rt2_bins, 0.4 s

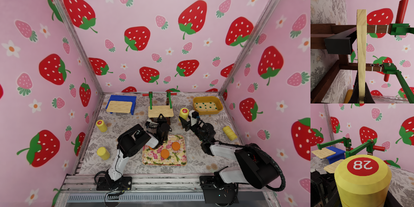R 349 -125 204, 85 53 0, 53 -85 0, 56. L 412 19 115, 100 4 -9, 9 0 100, 6. Camera -116 63 893, 64 0 -77, -1 -100 0

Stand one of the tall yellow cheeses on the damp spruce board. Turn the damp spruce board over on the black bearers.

0 128 128 128 128 128 128 133 131 128 127 127 131 128 245
